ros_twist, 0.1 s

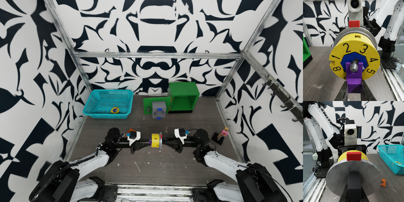R 211 -39 238, -1 100 1, 100 1 -2, 14. L 210 44 214, 5 -100 -5, -100 -5 -3, 21. Camera -60 27 873, 65 0 -76, 2 -100 1

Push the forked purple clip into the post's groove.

right_twist: {linear: {x: 0.006, y: -0.003, z: -0.006}, angular: {x: -0.01, y: 0.01, z: 0.04}}
right_gripper: {position: 0.000}
left_twist: {linear: {x: 0.001, y: -0.008, z: 0.012}, angular: {x: 0.00, y: 0.00, z: 0.00}}
left_gripper: {position: 0.010}
